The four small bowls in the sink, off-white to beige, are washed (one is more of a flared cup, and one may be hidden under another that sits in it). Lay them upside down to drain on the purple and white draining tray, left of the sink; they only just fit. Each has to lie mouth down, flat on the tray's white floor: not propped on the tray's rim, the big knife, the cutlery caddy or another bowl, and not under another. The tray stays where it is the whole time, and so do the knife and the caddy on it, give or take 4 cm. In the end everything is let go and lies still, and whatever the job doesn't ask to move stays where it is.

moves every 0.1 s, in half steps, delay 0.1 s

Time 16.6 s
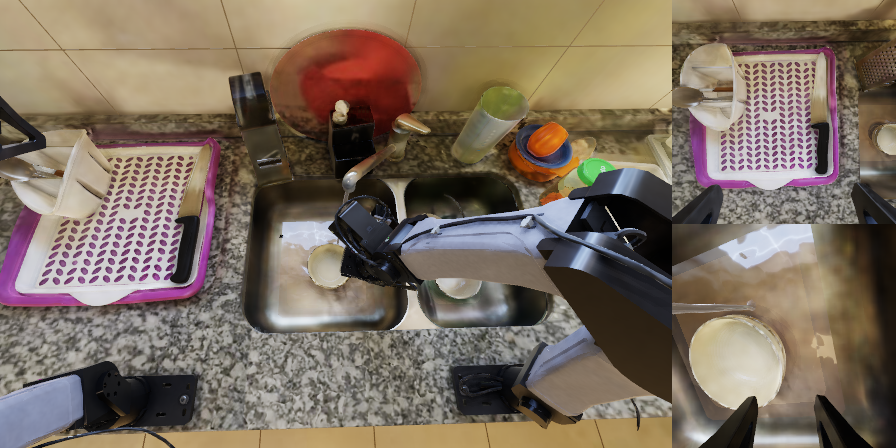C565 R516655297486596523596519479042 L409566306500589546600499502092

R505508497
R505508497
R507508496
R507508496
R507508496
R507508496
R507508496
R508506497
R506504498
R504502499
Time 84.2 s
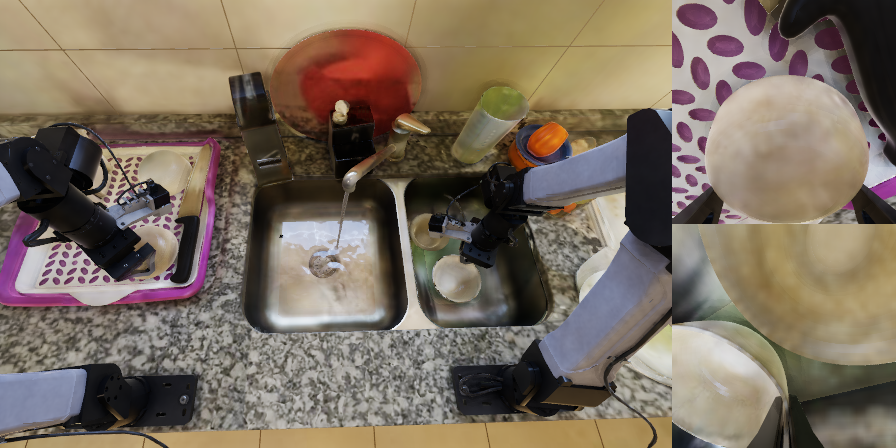C565 R580667304493599486545516588005 L412630294498600494580498440090

R498504516508504502497 L496498505
R498504516508504502497 L496498505
R498504516508504502497 L496498505
R498504516508504502497 L498498504
R498502516508504502497 L498498504
R498504516508504502497 L498498504
R498504516508504502497 L498498504
R499502517508504502497 L498498504
R498504516508504502497 L499498503
R498504516508504502497 L499498503
R498502516508504502497 L499496503
R499496517508504502497 L496502505
R499490517508504502497 L494508506
R498468516508502502497 L496508505
R499448513509500503497 L498506504
R494422506511494509497 L498502501503502501514
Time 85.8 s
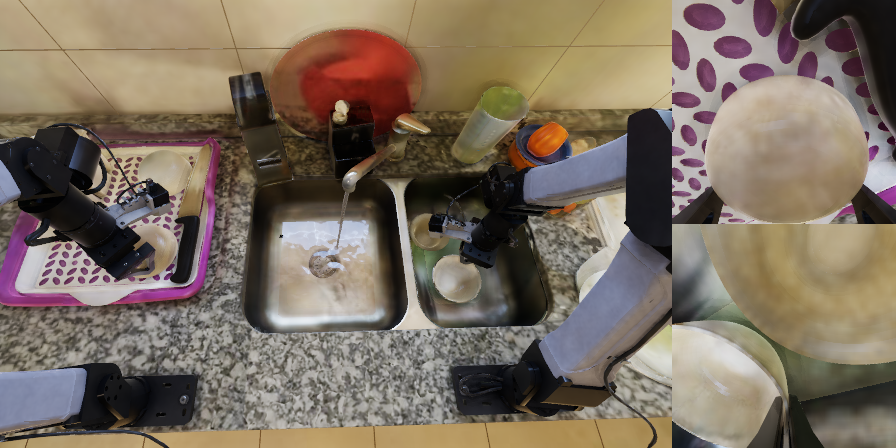C565 R580667304493599486545516588005 L411631295498600494580499440090

R491402497512488514497
R489414491510486515497
R478416481510482522497 L499500496
R470416477510480527497 L497500492
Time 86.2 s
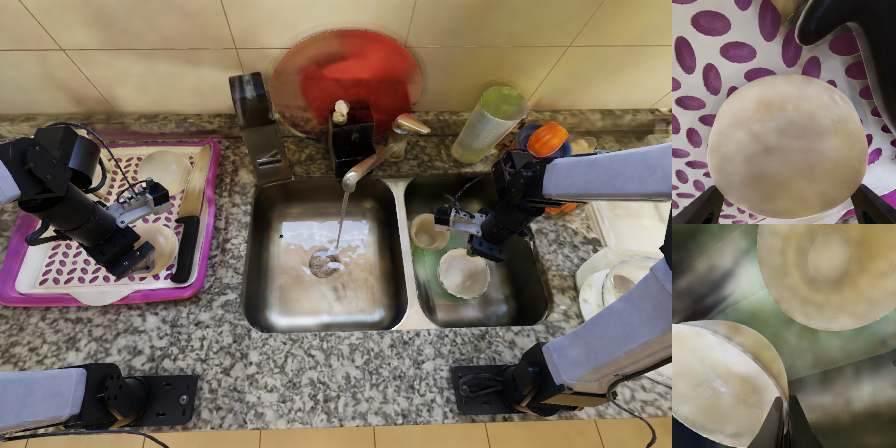C565 R579655305491599491539512591004 L411631295497600495580499440091

R467416479512480528497 L497498492
R453414488517478532497 L496488491
R442416488519478536497 L494478492
R442424488518480534497 L493474490
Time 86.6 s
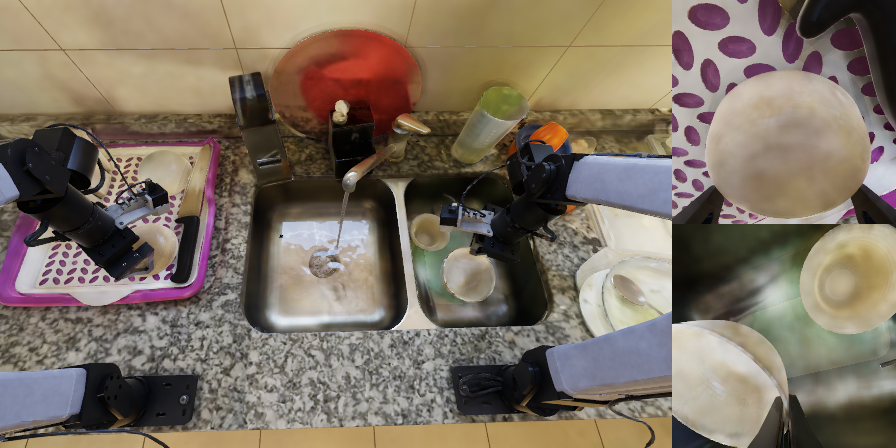C565 R575645302482598494528511595004 L411631295498600495580499440091

R426420494523478538497 L498450489502500496500
R408416496528476542497 L503428491506502494500
R398416498529474543497 L516420494511504488500
R399418500530476545497 L526424492516508480500
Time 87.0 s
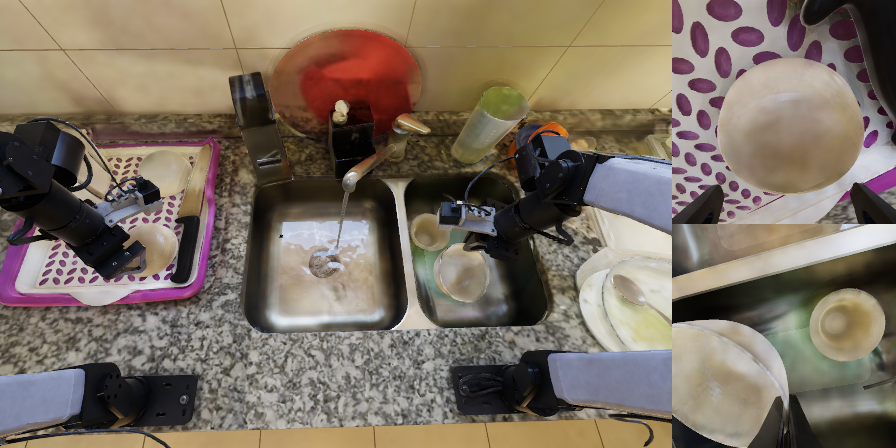C565 R566635301469595501516504599004 L410627295499600497580499440091

R416434503525482538497 L529444486510508479500
R416436503525482538497 L543452486514510474500
R412432505529480541497 L558454490518512469500
R423436510527484537497 L557458491519512471500
